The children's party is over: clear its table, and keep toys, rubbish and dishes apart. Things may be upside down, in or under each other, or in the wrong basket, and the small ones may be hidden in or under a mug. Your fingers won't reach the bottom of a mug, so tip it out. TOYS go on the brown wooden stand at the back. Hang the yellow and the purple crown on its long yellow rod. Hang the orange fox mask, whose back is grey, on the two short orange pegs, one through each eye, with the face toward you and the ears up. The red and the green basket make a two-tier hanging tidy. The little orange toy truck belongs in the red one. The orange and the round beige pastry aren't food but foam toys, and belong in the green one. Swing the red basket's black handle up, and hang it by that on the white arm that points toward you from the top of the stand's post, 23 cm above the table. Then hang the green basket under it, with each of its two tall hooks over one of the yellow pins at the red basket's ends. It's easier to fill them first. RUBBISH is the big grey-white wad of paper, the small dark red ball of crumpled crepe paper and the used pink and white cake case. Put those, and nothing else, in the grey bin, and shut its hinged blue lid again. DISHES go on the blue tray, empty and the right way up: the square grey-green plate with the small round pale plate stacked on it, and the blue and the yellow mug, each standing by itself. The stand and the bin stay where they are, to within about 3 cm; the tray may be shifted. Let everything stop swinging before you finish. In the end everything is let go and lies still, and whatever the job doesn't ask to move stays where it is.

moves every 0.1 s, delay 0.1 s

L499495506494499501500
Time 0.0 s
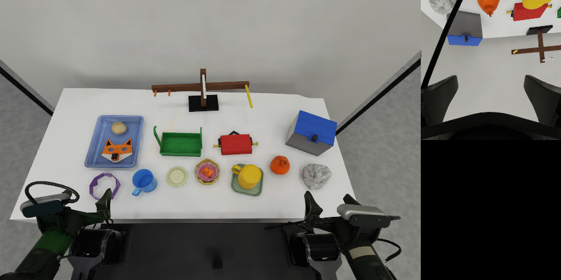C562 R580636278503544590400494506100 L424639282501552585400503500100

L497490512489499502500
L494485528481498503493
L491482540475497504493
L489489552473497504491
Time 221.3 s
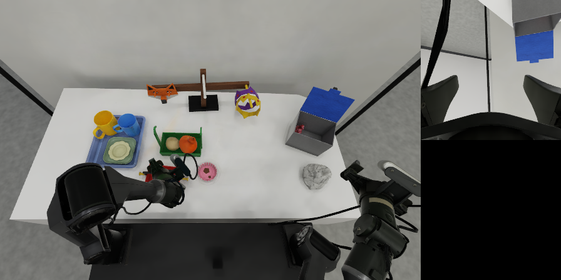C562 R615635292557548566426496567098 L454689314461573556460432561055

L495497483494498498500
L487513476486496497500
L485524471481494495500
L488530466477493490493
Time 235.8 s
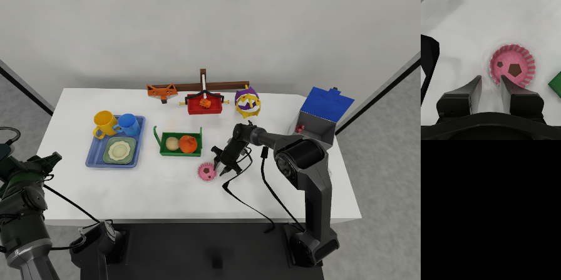C562 R513705316466589468428497569027 L384633299444556561427502431021

R498497494496501501500 L496504484501495504500
R499497495496500500500 L497502493500497501500
R500497495497500500500 L498500499
R500496494497500500500
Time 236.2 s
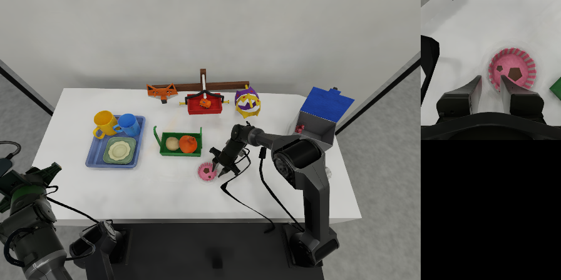C562 R512706316466588467428499570027 L383634293437552558432499427021

R500497495
R500498496
R500498498
hold
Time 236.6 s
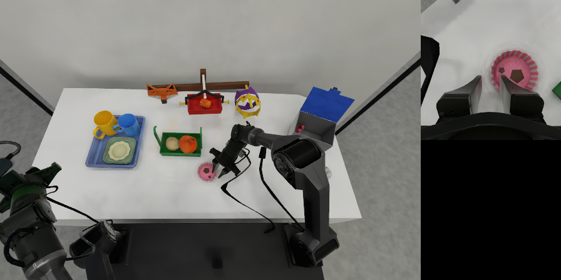C562 R512705315466587465428500569027 L383634293437552558432499427021

hold
hold
hold
hold
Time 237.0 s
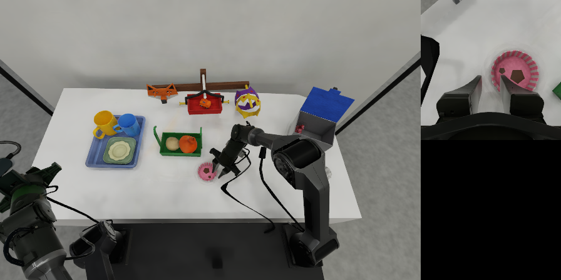C562 R512705314466587465428500570027 L383635293438553557432499427021

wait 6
R496511495
R491522491
R490527490
R491529490
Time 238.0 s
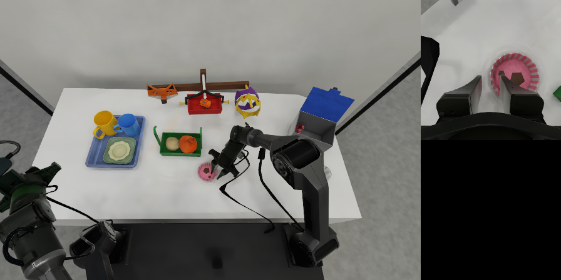C562 R510708312465587464429500570027 L383634293437553558432499427021

R495521494501500500473
R499513499501500500473
R501508501501500500487
R502507501
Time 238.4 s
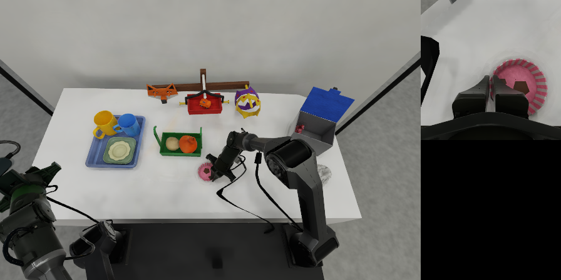C562 R508712311465586464429500570004 L383634293437553558432499427021

R502507500
R502508500
R502498500
R502489500
